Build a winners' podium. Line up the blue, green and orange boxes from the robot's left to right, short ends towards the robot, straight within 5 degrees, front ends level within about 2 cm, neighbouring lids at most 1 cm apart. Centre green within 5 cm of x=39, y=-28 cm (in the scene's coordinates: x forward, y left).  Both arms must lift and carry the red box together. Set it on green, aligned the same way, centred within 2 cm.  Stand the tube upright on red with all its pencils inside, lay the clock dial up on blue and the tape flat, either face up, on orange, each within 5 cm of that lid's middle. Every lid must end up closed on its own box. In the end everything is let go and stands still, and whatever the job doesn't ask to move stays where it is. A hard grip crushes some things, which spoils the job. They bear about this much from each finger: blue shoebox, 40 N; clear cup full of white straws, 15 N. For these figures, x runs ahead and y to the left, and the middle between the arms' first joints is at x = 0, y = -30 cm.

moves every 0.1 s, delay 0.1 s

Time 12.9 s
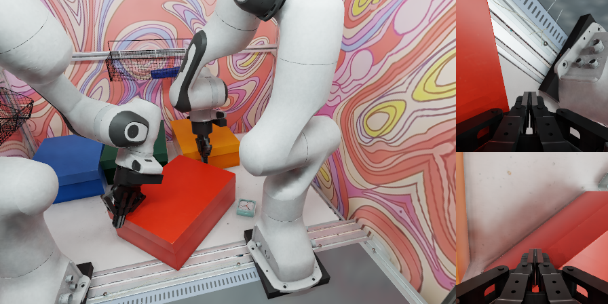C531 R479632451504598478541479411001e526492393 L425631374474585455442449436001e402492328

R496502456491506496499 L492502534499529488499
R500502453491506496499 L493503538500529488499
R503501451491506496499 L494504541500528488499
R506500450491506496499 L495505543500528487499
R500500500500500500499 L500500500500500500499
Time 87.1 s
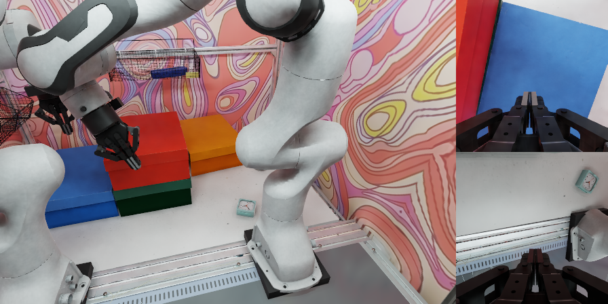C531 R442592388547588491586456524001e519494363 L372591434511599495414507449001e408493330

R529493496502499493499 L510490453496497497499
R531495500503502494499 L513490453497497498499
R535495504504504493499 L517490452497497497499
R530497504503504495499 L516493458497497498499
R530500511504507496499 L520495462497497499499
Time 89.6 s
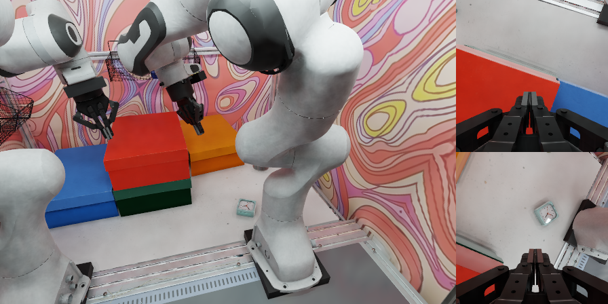C531 R479590434538591485565462434001e518499348 L414585415522597496419516444001e418507300

R511516526507516503499 L514513494500494504499
R513517529507518503499 L516514494500495504499
R513518533508520504499 L518514495501494504499
R509517526507516503499 L513513495501495504499
R511518529507517504499 L516513495500495505499
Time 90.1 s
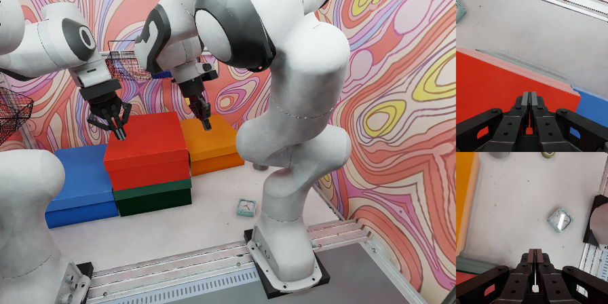C531 R484592446532594488550473418001e515499351 L423586416522598498420517443001e418508298

R511520532507520504499e497493524 L518513495500494504499
R508519525506516503499e499493522 L513512495500495504499
R510520529506517504499 L516512496501495504499
R511520534507519504499 L519511498501495504499
R509518527505515503499 L515510498500495504499
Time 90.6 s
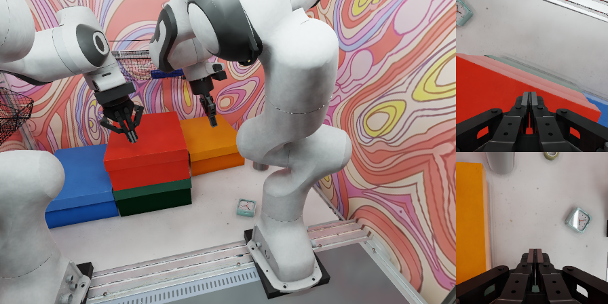C531 R489594457526596492532484407001e513498355 L432588416522598500420518442001e418509297

R512519531505517503499 L518510498500495504499
R512520535507519503499 L520510499500494504499
R508518528505515502499 L515510498500495503499
R509519531506516502499 L518511498500495503499
R510519535507518503499 L521512499500495503499
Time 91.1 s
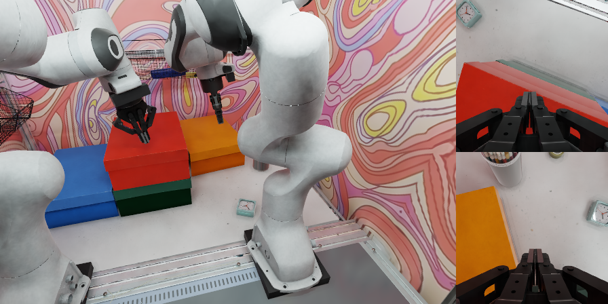C531 R494597469520598495511493401001e512496362 L440589416521598502421518442001e418510296

R506516529506515502499 L516512499499495503499
R508517533506516502499 L519512500499495503499
R508517537507518503499 L522513500499495503499
R504516530505514502499 L516512500499495503499
R506516533506516503499 L519513500499495503499
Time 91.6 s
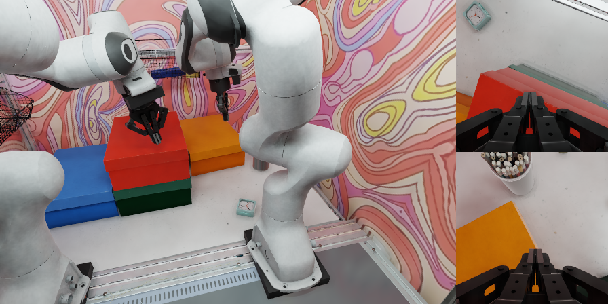C531 R499599480516599502489503401001e512495370 L449590417520598505422519441001e419510297

R507517538507518504499 L522513500499495503499
R504515531505514503499 L517512500499496502499
R505516534506516504499 L519513500499496502499
R505516538507518505499 L521513501499495502499
R502514531506514505499 L516513501499495503499
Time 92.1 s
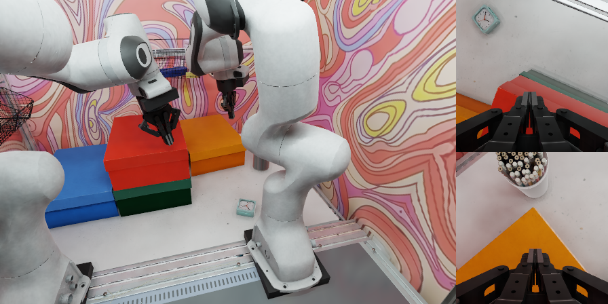C531 R505602491515599507468512406001e513494379 L457591418520598506422520440001e420509298

R503515534506516505499 L519513501499495503499e502493512
R504515538507518506499 L521513502499495503499e504493513
R500514531506514505499 L515512502499495502499
R500514535507515507499 L518513501498496502499
R501514539508518508499 L521514502499495502499
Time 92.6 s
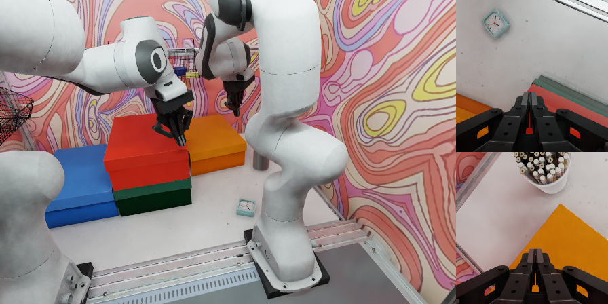C531 R510604503516598514449520416001e520493389 L466592418519598508423520439001e420508300

R497512532506514508499 L516513502499495503499
R496512535507515511499 L518514503499495503499
R496512540509517512499e569511547 L520513504499495503499
R493510532507514511499e553511538 L515513504499495502499
R488514534506514513499 L516515507499495502499
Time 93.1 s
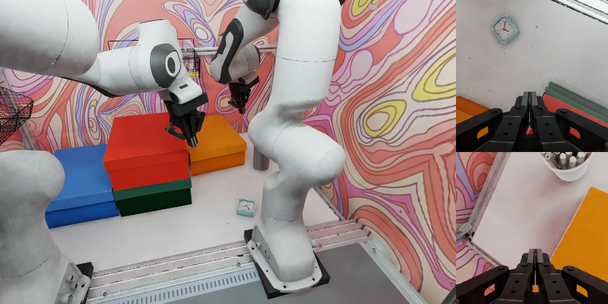C531 R516606515518596521433528432001e535493402 L475594418519598510424521439001e422507303

R483515536506514513499 L516517511499495502499
R472516541506514515499 L516521519499494501499
R462518542505512517499 L515524525499494500499
R465516532503508514499 L509521520498494500499
R459516528502504515499 L505522522498494500499
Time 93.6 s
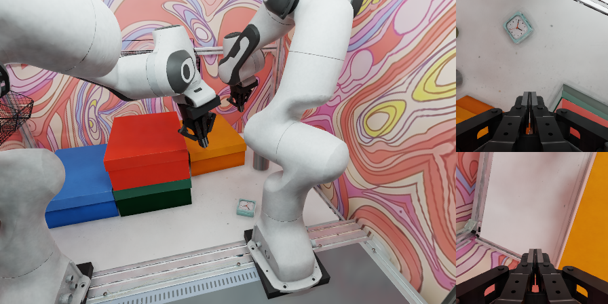C531 R514609527512596526419524447001e547498413 L482597424519597513426523437001e426506309

R454515527502502516499 L503522525498494499499
R449514527502501517499 L502524528498494499499e507489542
R445515527501500517499 L501526530498494499499e506489546
R443515527501500518499e509529538 L500526530497495498499
R442515527500499518499e507530539 L500526530497495498499
